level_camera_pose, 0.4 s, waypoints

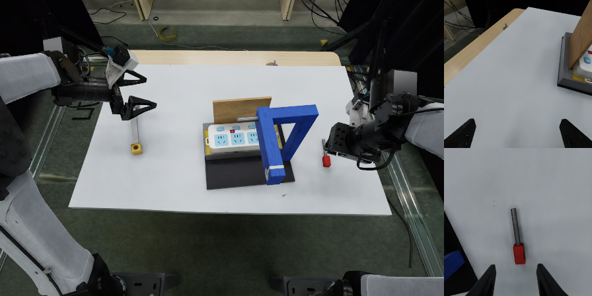R 281 508 257, -4 96 27, 96 11 -25, 46. L -202 464 406, 80 49 35, 41 0 -91, 94. Camera 574, -1 89 46, 100 1 0
R570627314496596527596511475046 L450616352580549535541500409094

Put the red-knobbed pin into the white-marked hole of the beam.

R570630311503593537599501488046 L450616352580549535541500409095
